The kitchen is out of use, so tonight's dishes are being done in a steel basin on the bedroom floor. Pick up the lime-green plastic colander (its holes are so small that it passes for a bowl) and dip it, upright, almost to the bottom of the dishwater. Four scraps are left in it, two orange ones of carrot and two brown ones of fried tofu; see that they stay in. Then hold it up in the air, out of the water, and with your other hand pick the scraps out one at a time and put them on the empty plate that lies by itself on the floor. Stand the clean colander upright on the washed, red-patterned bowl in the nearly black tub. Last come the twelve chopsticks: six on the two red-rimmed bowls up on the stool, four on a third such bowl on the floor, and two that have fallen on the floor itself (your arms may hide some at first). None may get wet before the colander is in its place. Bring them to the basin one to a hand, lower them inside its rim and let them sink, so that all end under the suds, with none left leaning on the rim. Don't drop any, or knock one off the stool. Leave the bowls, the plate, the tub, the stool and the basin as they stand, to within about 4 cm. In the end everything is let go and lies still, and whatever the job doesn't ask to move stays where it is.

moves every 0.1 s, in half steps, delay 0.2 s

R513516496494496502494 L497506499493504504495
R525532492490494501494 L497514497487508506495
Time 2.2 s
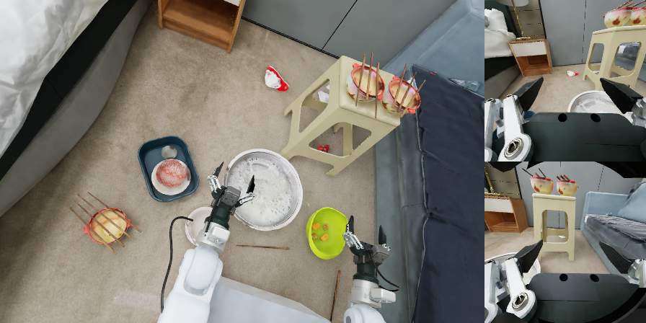C564 R649667279529508595596494472102e602653120 L542667314535507593593506465101e487654157

R550556485482490501485e595488481 L490516495481516512485e410486534
R559576480476486505488e619480480 L489524491472520517487e386480550
R576594474470482503478 L486526490467526521476
R583606472466480504483 L490528488462530520482
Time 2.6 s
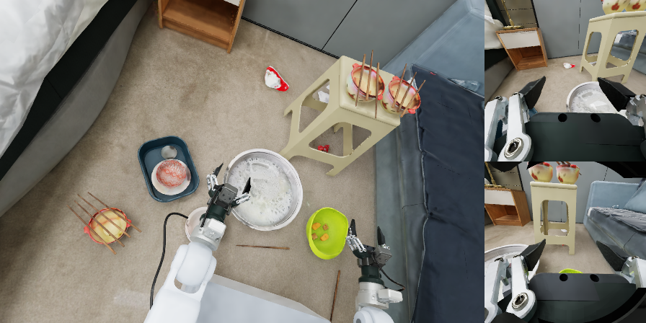C564 R655676277522518596597495478091e612652118 L541672313541522588590507456091e477653162

R594610473465482502475 L482528495463528524474
R591616476464482505483 L486526494465526521482
R572622488464482507480 L486522496472522517481
R559624501464482505487 L485522500477516513489e371400626
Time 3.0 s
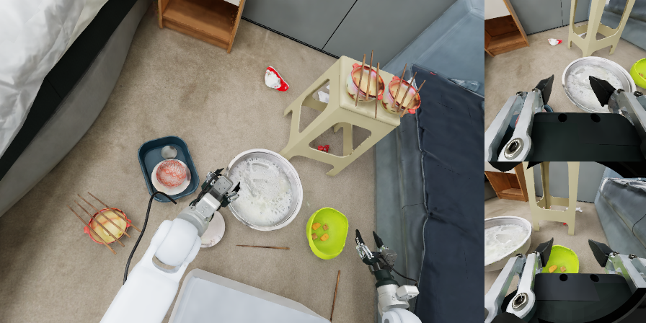C564 R670697272507541591600495495064e634648120 L539680310552552568577505437062e458648178

R531608511470484505488 L492520496482512510491e390402603
R520588517478488503493 L489518497489508512495
R507560515486492502495 L499512496495504504500
R505538509490496501500 L498504501
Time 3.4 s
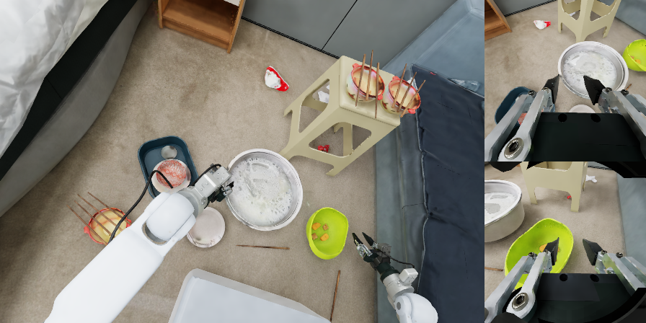C564 R679720273494560580600499508046e649647132 L537683309554566553570501428046e440634197

R503518503 Le482476516
R503506501 L499504498e482476516
L497504499
hold
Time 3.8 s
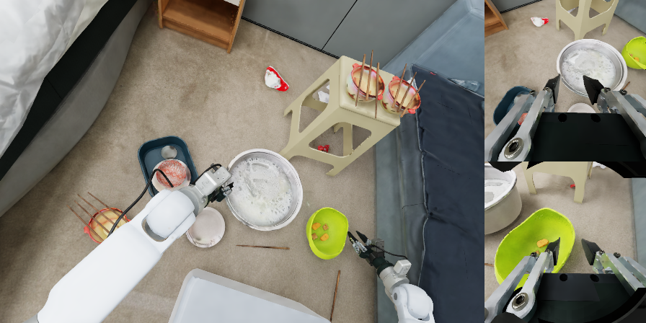C564 R680726274491565576599501511043e652647138 L537684309554566552569500428045e437631200

hold
hold
R503508501500508500500
R505514503500516500500
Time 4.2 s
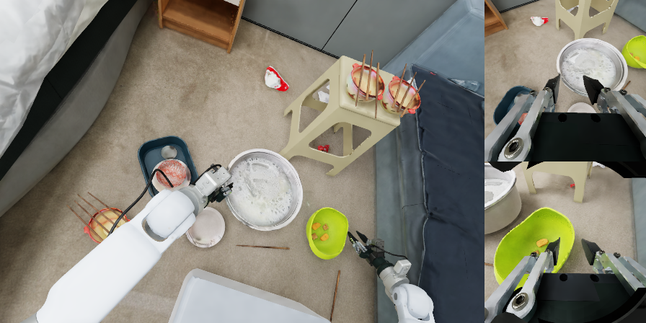C564 R680727274491565576599501511043e651648138 L537684309554567552569501427045e437630201

R501528510501522502493
R503538518501526502493
R502542527501516502495
R502540535500506500500
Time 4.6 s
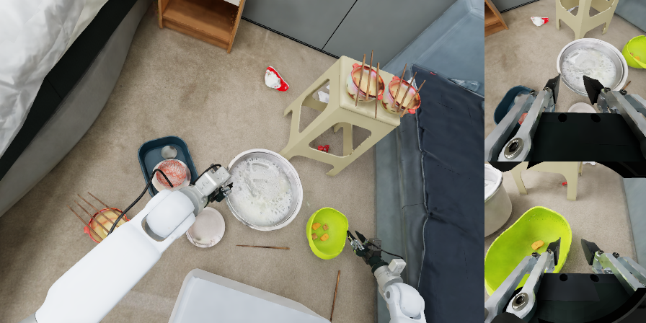C564 R681731276501565576600500499039e647651140 L537684309554567552569501427045e437630201

R506528527
R501518516
R502508506500500500483
R499502504500500500483
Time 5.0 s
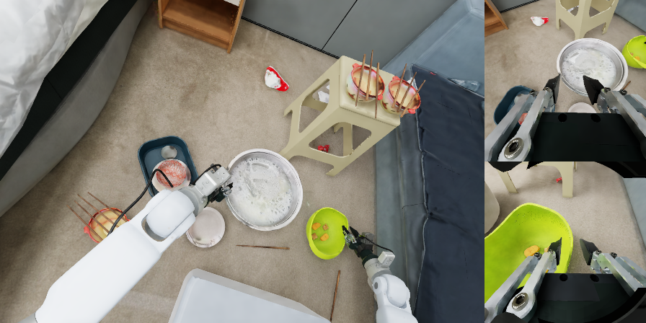C564 R682737281505565576600500494036e643654146 L537684309554567552569501427045e437630201

R498502501500500500479
R498502501501500502488
R498502501501500502489
R500500500500502500494
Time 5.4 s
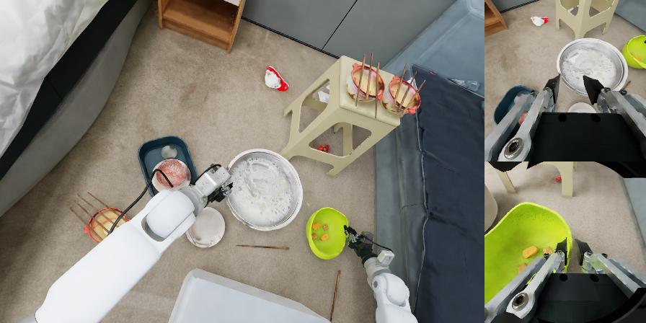C564 R682738282505565576600500494015e643655147 L537684309554567552569501427045e437630201

R498498501500502500490
R498498501500500500491
R500502500500500500491
hold
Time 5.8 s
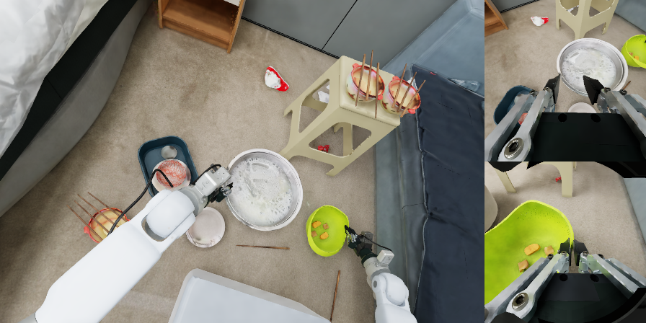C564 R682738282505565576600501493009e643655147 L537684309554567552569501427045e437630201

hold
hold
R499482498
R499462498
R497428505
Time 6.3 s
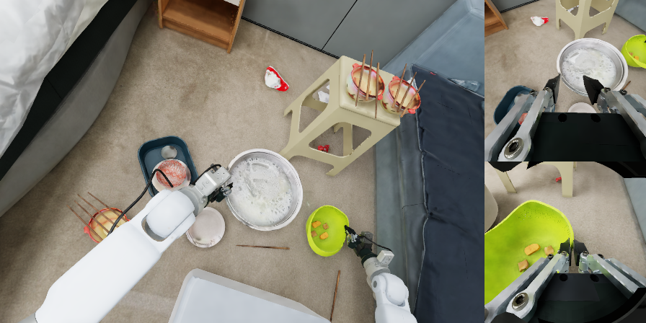C564 R682738282505565576600501493009e643655147 L537684309554567552569501427045e437630201

R495408510504498499492
R483398520506494498492
R472398523506492498492
R449392539504488499492
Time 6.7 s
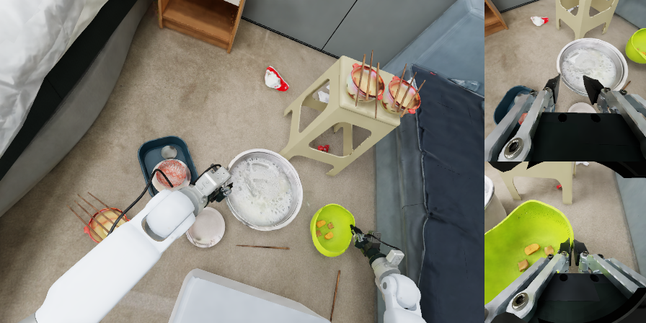C564 R681725282505565575600501493009e645653143 L537684309554567552569501427045e437630201

R434388550504486499492
R412398569504482501492
R399418573504478501492e529494547
R388450578504478499492e525498559
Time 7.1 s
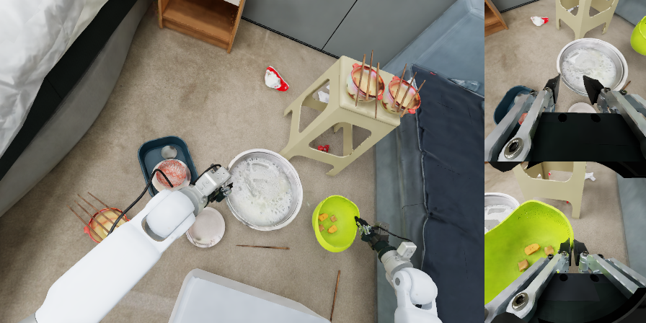C564 R671706289499565576600501501009e647652144 L537684309554567552569501427045e437630201

R386476577501478497492
R379492577500478500492
R384496578502480499492
R384498578503480501492
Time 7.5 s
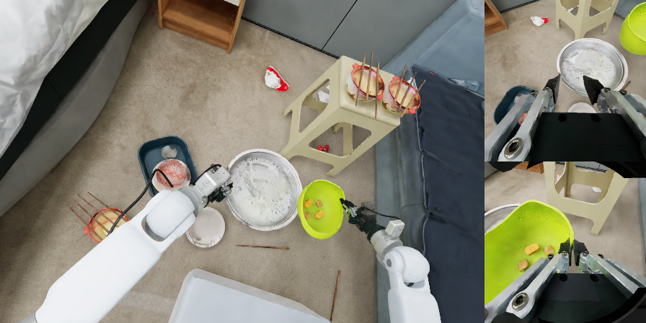C564 R648698304488564576599500516009e650652156 L537684309554567552569501427045e437630201

R383498576501480502492e494498588
R389502574500480500492e494494588
R391506573502480499492
R408524560500486500492
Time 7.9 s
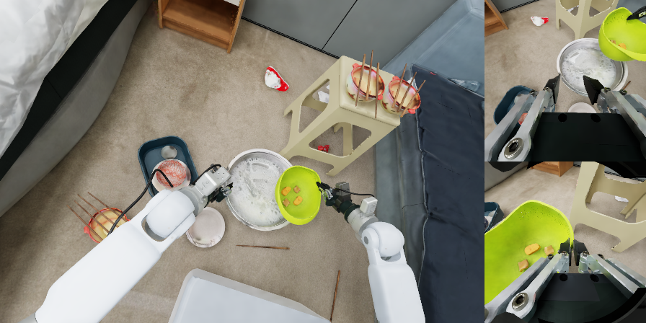C564 R624699319477564573595501530009e647653172 L537684309554567552569501427045e437630201

R425538548500490500492
R447538533500492500492
R461532524e497490537
R483516514e506490521
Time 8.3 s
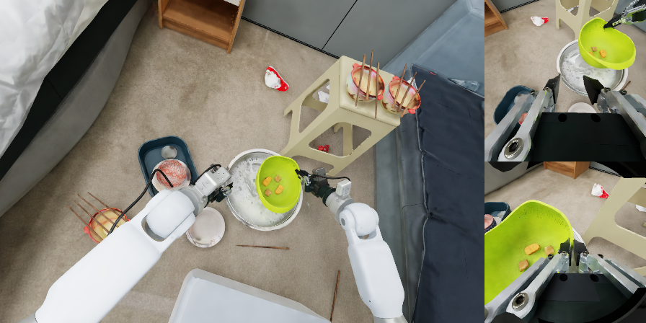C564 R606704331469563571592501539009e642653186 L537684309554567552569501427045e437630201

R495504506
R503498503
R501496502
R501496502
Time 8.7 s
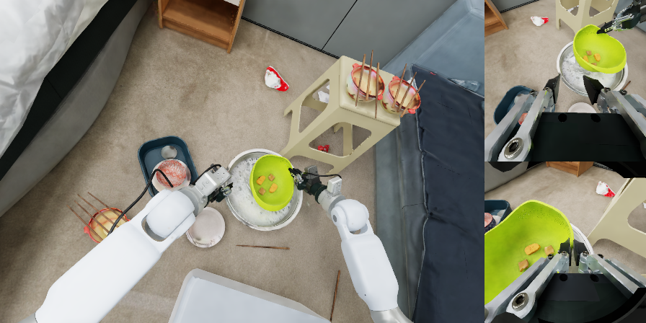C564 R603707333469564570592501540009e641652190 L537684309554567552569501427045e437630201

R501496502
R499496503
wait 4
R500532500
R499566498
R502586493
R501582491494500500492
R503570495e496496516
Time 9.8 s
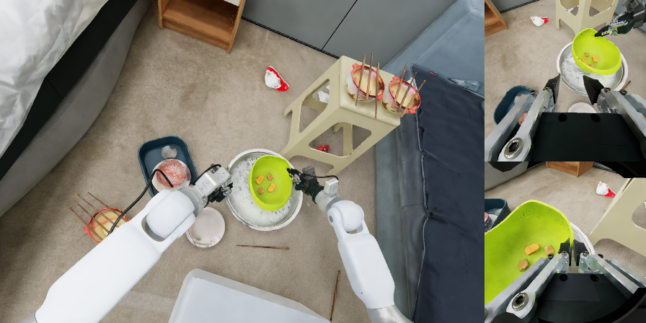C564 R603713334468562571592500540009e640652191 L537684309554567552569501427045e437630201

R504560499e499494517
R506558498
R503562495
R501550496
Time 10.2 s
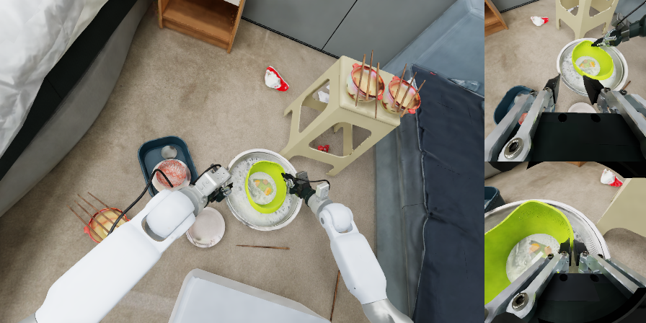C564 R603726333468564570591501541009e638652193 L537684309554567552569501427045e437630201

R503540497
R502520499
R499508498
hold
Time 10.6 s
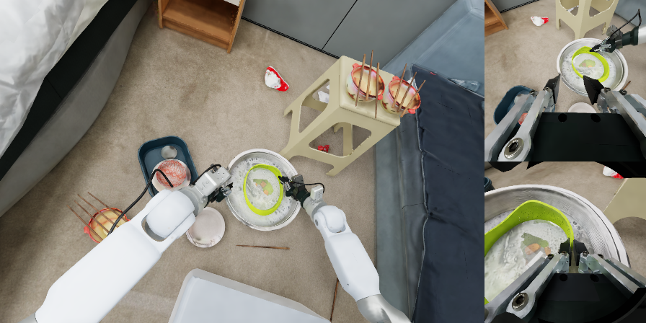C564 R603735333468564570592501540009e636652196 L537684309554567552569501427045e437629201

hold
R500484500 L520502496495496506500
R500466500 L539504492490494509500
R501450502 L575496485483496514500e492424657
R498446501 L591502482479492521500e524416700
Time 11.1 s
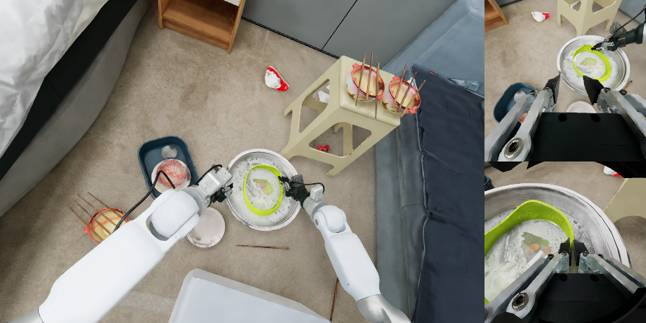C564 R603733333468565569591501540009e636652195 L538686309550570551571500430045e437628207

R498444501 L609514485477490526500e577436715
R498444501 L622524489473490529500e626462710
R500434500e532488490 L608530504479492527500e636484669
R498422501e537486493 L589526517488496521500e621496615
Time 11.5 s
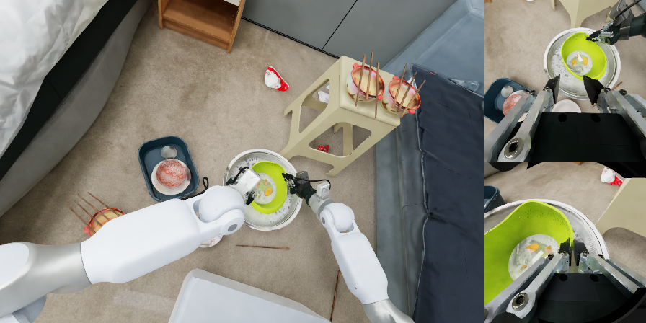C564 R603723333469565569591501540009e640652193 L556688304540582542576497435045e443618237

R485418500504496499492 L548522519493496511500
R469420501504492501492 L523516514495496506500
R470446499501494502492 L509508508e518476526
R479468500500496500492 L505500503e506462525
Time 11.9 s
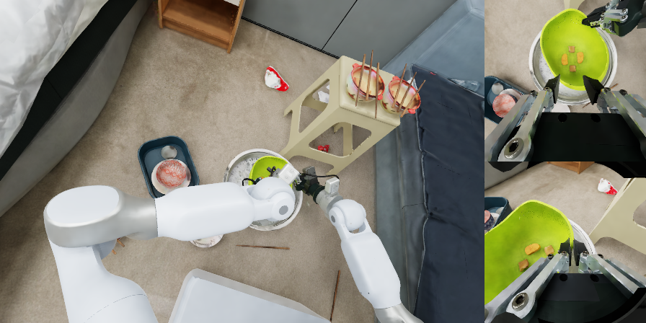C564 R601709332468564569591501542009e645649192 L572694306528590534578500438045e463617259

R489488499e513490507 L498496507
R494494500e512492505
hold
hold
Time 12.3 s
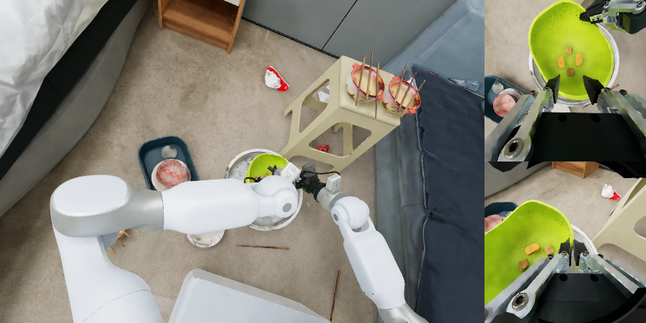C564 R597703332465564568590502544009e647648193 L572694306527590534579500438045e464613262

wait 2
L514516504496498495500
L526534509493496492500
L538562513490494486500
L548576519486492483500e534506515
